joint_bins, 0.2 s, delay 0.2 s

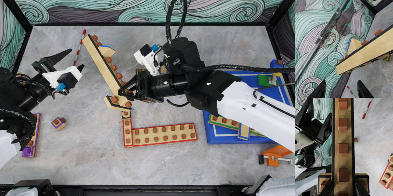R joints 42 92 66 -9 -41 50, 259 67 234, 5 90 -43, 27 -43 -86, 31. L joints 3 64 29 30 38 59, 348 211 259, 80 -59 -6, -38 -43 -82, 51. Camera -3 7 717, 45 0 -89, 0 -100 0

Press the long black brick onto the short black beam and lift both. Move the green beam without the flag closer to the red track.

127 118 116 138 119 142 49 128 126 121 142 134 136 141
